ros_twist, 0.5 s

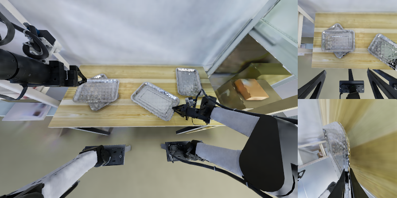R 248 -190 54, 45 71 -55, -38 -41 -83, 8. L 271 271 325, 50 -1 -87, -2 -100 0, 92. Camera 56 3 567, 47 -5 -88, -5 -100 3

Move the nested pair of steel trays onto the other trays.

right_twist: {linear: {x: -0.001, y: 0.000, z: 0.021}, angular: {x: 0.01, y: 0.00, z: 0.01}}
right_gripper: {position: 0.000}
left_twist: {linear: {x: 0.000, y: 0.000, z: 0.000}, angular: {x: 0.00, y: 0.00, z: 0.00}}
left_gripper: {position: 0.092}
